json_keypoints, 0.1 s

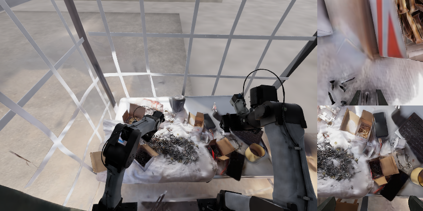R 270 -287 310, 44 2 -90, 3 -100 0, 92. L 389 117 14, 23 31 -92, 83 -56 2, 20. Camera -44 48 813, 66 -3 -75, -4 -100 0
{"right": {"points": [217.7, -289.0, 417.4, 268.6, -231.1, 309.8, 271.8, -343.2, 309.3]}, "left": {"points": [361.9, 79.4, 124.7, 405.9, 105.6, 14.3, 372.9, 127.8, 13.6]}}

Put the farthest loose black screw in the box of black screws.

{"right": {"points": [217.7, -289.0, 417.6, 268.8, -231.0, 310.0, 272.0, -343.2, 309.6]}, "left": {"points": [360.7, 79.7, 122.8, 395.3, 112.1, 12.1, 378.7, 123.3, 12.0]}}
